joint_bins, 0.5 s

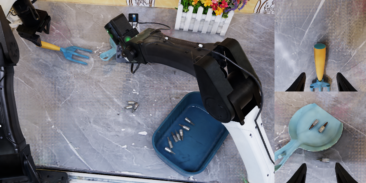R joints 47 134 106 -29 23 35, 440 67 70, 64 9 -77, 10 -99 -3, 49. L joints 12 141 126 -70 3 -64, 492 403 59, 11 -3 -99, 97 -23 11, 55. Camera -118 -4 726, 52 5 -85, 9 -100 -1

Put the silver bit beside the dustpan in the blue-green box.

128 139 131 132 129 128 137 128 128 128 128 128 128 155
